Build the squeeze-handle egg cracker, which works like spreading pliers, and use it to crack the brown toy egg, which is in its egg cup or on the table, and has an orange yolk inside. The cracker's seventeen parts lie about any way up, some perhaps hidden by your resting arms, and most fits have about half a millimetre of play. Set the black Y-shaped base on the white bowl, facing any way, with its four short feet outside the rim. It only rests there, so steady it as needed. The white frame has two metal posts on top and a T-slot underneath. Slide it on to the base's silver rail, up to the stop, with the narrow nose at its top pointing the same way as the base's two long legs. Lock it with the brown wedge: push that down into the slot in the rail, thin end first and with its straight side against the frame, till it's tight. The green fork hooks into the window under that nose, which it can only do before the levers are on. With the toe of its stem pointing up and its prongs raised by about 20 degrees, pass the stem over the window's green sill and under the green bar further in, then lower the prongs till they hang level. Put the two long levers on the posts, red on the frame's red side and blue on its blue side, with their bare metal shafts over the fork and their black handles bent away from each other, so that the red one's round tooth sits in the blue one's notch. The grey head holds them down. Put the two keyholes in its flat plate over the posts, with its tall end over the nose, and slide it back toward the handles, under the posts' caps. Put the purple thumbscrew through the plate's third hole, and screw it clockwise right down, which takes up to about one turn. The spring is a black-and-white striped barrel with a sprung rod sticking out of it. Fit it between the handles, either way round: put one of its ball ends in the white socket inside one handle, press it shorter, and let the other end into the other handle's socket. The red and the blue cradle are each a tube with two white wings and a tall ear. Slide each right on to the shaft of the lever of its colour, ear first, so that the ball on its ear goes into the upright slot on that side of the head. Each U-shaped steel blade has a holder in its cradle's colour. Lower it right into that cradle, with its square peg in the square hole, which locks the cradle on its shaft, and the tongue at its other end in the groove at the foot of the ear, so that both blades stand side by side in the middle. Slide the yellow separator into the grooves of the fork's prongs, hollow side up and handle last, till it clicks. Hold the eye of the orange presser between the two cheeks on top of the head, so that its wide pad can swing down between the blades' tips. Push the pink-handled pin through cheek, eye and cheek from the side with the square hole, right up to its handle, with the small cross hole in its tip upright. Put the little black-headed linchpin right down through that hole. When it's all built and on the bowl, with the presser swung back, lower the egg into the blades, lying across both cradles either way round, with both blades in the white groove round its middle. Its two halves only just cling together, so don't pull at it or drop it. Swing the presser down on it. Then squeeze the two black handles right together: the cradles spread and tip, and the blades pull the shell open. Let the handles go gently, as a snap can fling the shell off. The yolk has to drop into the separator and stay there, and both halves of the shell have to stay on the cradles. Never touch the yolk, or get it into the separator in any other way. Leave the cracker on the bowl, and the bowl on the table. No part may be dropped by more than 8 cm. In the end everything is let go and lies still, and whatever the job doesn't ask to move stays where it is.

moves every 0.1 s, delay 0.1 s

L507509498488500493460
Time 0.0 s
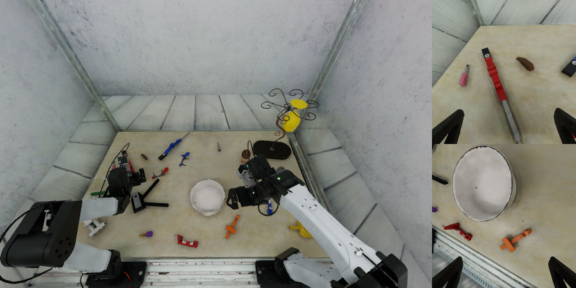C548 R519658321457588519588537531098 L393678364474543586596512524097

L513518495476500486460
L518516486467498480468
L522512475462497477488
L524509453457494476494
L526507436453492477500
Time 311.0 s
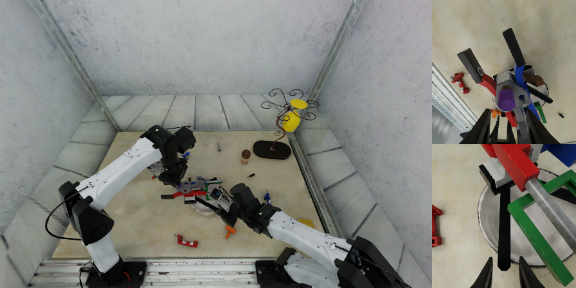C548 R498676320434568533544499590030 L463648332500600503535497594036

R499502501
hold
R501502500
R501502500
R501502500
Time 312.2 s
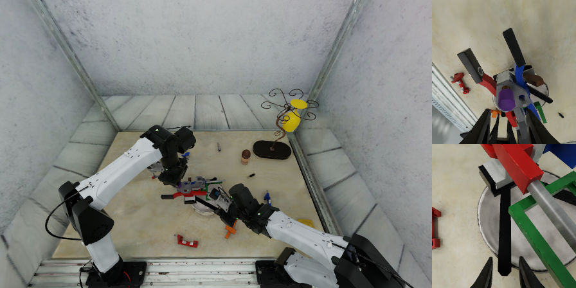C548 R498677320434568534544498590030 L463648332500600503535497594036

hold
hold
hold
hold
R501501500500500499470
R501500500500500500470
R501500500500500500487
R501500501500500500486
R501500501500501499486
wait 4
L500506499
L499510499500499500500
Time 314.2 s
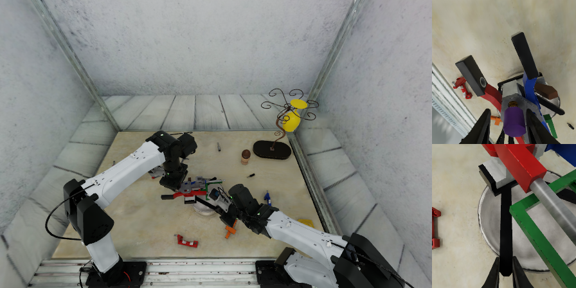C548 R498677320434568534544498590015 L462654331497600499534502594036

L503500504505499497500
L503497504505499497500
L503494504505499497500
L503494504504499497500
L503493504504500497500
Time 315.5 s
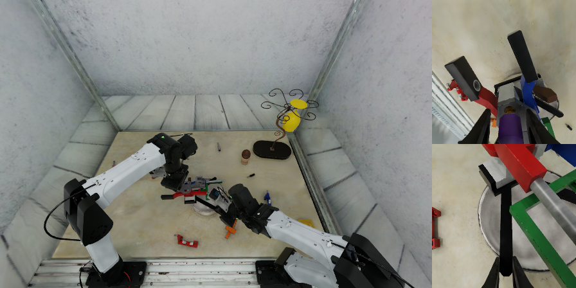C548 R498677320435568533544498590015 L462657332498600500534500594036

L501493501503500498500
L501493501503500498500
L501493501503500498500
L501493501503500498500
L500494501
L500495500
L500497500
hold
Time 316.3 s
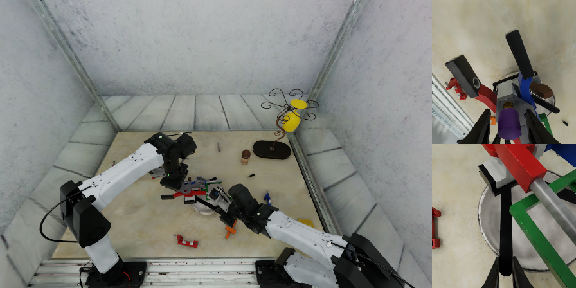C548 R498677320435568533544498590015 L462655332499600503534498594036

hold
L500500500500500500476
L500500500500500500476
L500500500500500500488
L500500500500500500493
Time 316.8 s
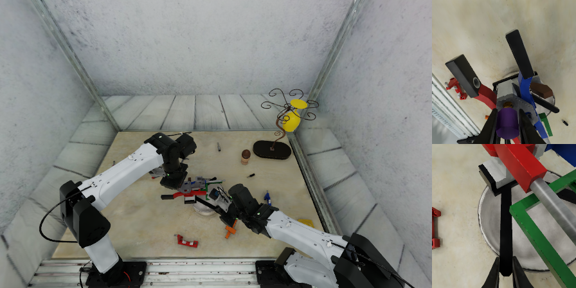C548 R498677320435568533544498590015 L462655332499600503534497594020

L500500500500500500493
L500500500500500500493
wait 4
L500500500500514501490
L500500500500528501490
L500500500500541501490
L500500500500548501490
L500500500500551501490
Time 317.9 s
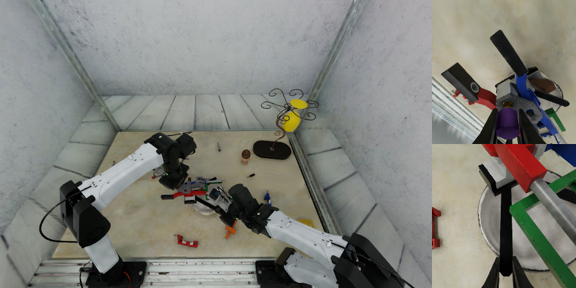C548 R498677320435568533544498590015 L462655332500600503554498584020

L500500500500553501490
L500500500500554501490
L500500500500554501490
L500500500500554501490
L501500500500554501490
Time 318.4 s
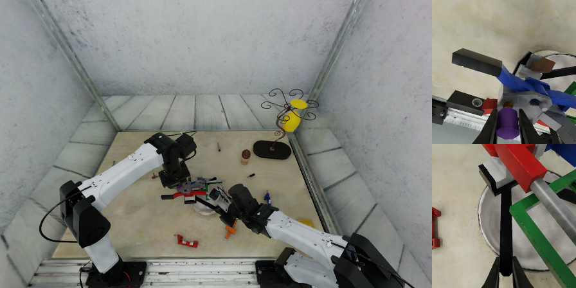C548 R498677320435568533544498590015 L460655332501600503593498537020

L501500500500554501490
L501500500500555501490
L501500499500555501490
L501500499499555501490
L501500499499555501490
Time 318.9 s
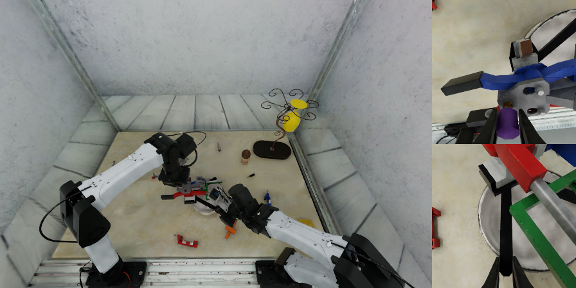C548 R498677320435568533544498590015 L459655334502600501597498476020

L501500499499555501490
L501500499499554501490
L501500499499554501490
L501500499499540500490
L501500499499526500490
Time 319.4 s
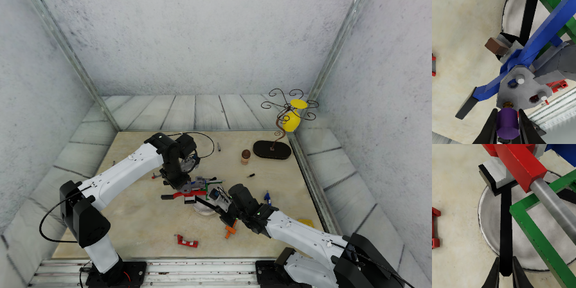C548 R498677320435568533544498590015 L458655335502600500565499424020

L501500499499514500490
L501500499499508500490
L501500499499505500490
L501500499499503500490
hold
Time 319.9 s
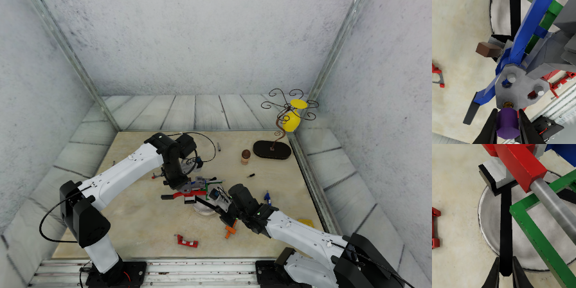C548 R498677320435568533544498590015 L458655336502600500553499415020

hold
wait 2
L501500499499502500515
L501500499499501500515
L501500499499501500511
L502500501
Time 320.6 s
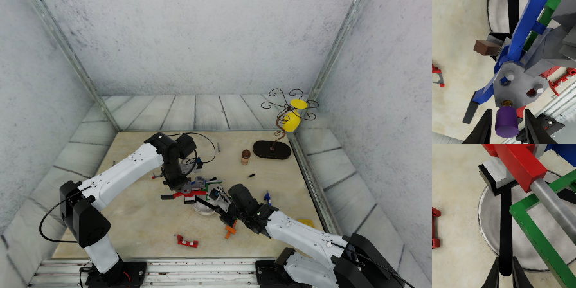C548 R498677320435568533544498590015 L458655335501600499552498414033

L503500501
L503500502
L503500502501479498500
L503500502501457498500
L503500502501438498500
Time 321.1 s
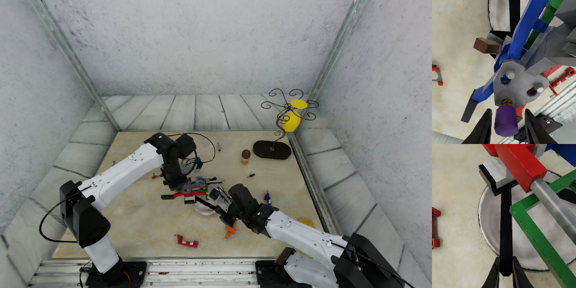C548 R498677320435568533544498590015 L458655335501600498558498418033

L503500502501429498500
L503500502501424498500
L503500502501422498500
L503500502501420498500
L503500502501419498500
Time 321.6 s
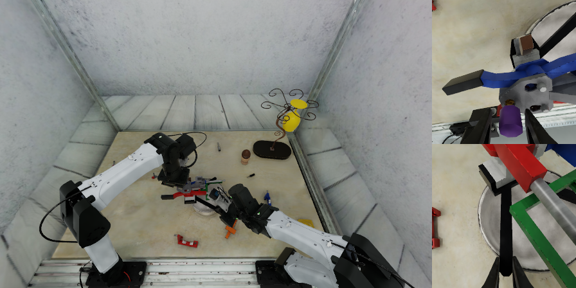C548 R498677320435568533544498590015 L458655333501600501599499487033

L503500502501419498500
L503500502501419498500
L503500502501419498500
L503500502501419498500
L503500502501441498479
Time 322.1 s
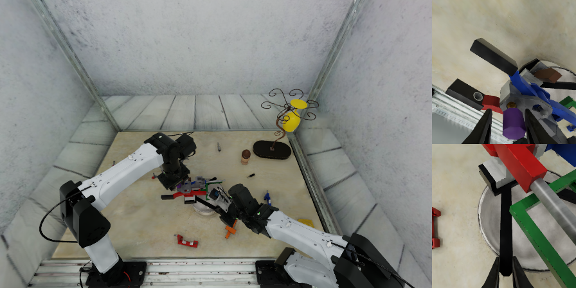C548 R498677320435568533544498590015 L460655331499600502569499572033

L503500502501463498479
L503500502501480498488
L502500500500489499492
L502500500500493499492
L502500501500495499492
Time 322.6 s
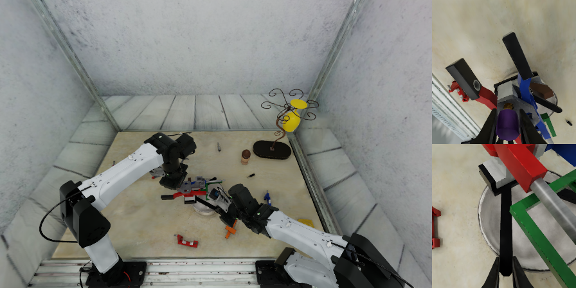C548 R498677320435568533544498590015 L462655332498600503537498593021

L502500501500496499490
L502500501
L502500501
L502500501
L502500501
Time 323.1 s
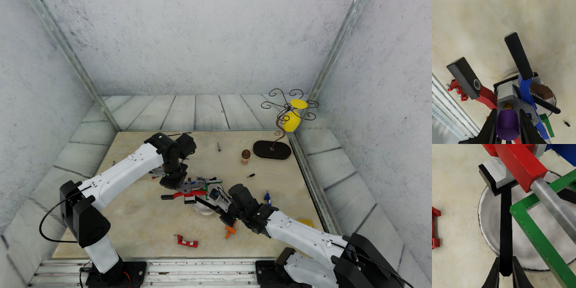C548 R498677320435568533544498590015 L462655332498600503535498594021

L502500501
L502500501
hold
L502500501500515499490
L502500501500529500490
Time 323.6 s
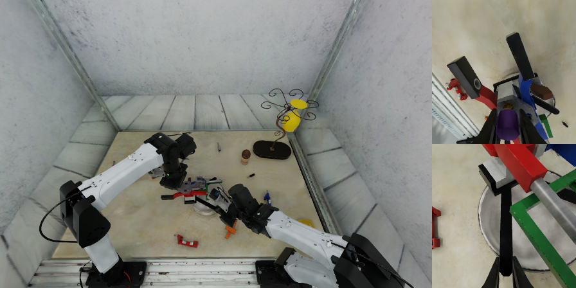C548 R498677320435568533544498590015 L462655332498600503534498594021

L502500500500542500490
L502500500500549500490
L502500500500552500490
L502500500500554500490
L502500500500555500490
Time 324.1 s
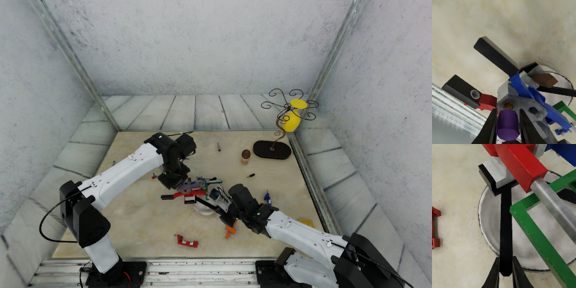C548 R498677320435568533544498590015 L461655332500600503572498570021

L502500499499556500490
L502500499499556500490
L501500499499556500490
L501500499499555501490
L501500499499555501490
